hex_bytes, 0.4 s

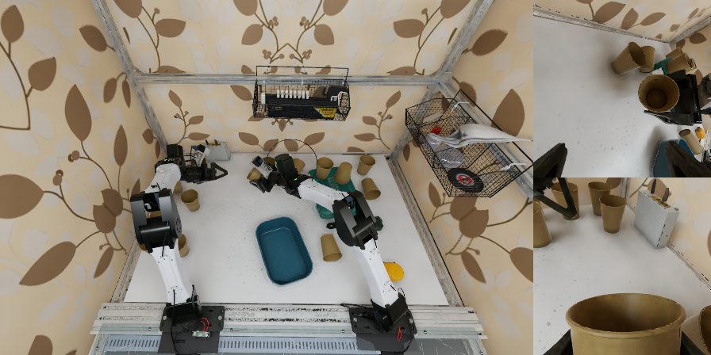R -49 777 632, -76 46 47, 47 -11 88, 64. L -200 735 612, 74 54 41, 67 -65 -35, 94. Camera 883, 0 78 63, 100 0 0

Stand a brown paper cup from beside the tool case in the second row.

87773E91986E8B977C61D7BE8138FE7FB7C47E700E
